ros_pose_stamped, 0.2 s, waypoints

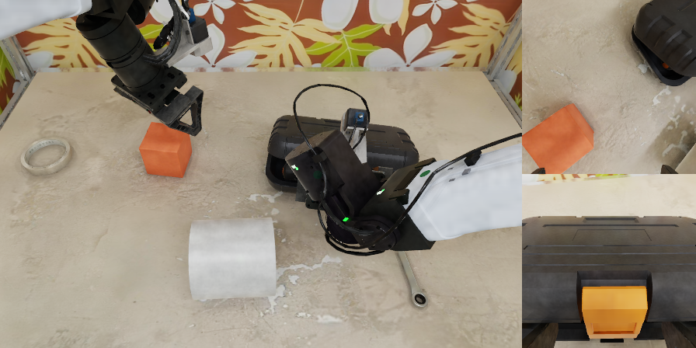R 342 -113 81, 83 -15 -54, -18 -98 0, 85. L 404 147 152, 17 -29 -94, -70 -71 9, 92. Camera -53 28 542, 65 -2 -76, -2 -100 1
right_pose: {position: {x: 0.3421, y: -0.1134, z: 0.0810}, orientation: {x: 0.873, y: -0.078, z: 0.480, w: 0.043}}
right_gripper: {position: 0.0847}
left_pose: {position: {x: 0.4043, y: 0.1472, z: 0.1515}, orientation: {x: 0.914, y: -0.368, z: 0.134, w: 0.105}}
left_gripper: {position: 0.0918}

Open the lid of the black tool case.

right_pose: {position: {x: 0.3555, y: -0.1133, z: 0.0994}, orientation: {x: 0.873, y: -0.062, z: 0.480, w: 0.054}}
right_gripper: {position: 0.0850}
left_pose: {position: {x: 0.4043, y: 0.1472, z: 0.1516}, orientation: {x: 0.914, y: -0.368, z: 0.135, w: 0.106}}
left_gripper: {position: 0.0928}
